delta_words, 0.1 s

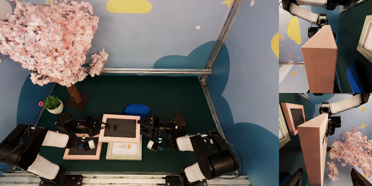R 7 686 352, -100 0 7, 0 -100 0, 83. L -162 691 351, 100 0 -2, 0 100 -1, 18. Camera 868, 0 77 64, 100 0 0

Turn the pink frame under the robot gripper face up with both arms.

R left 9 down 6 away 2 tipnear 1 ccw 1 open 1 L right 0 close 18
